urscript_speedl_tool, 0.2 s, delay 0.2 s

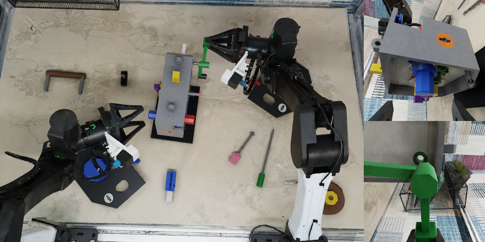R 82 806 469, -99 2 14, -2 -100 -2, 20. L -102 837 274, 90 15 41, -2 95 -31, 59. Camera 1002, 1 95 30, 100 -1 0

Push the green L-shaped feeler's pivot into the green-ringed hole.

speedl(in_tool([-0.001, -0.004, 0.000, 0.00, -0.03, 0.00]), a=5) # right
rq_move(255) # right
speedl(in_tool([0.000, 0.000, 0.000, 0.00, 0.00, 0.00]), a=5) # left
rq_move(95) # left
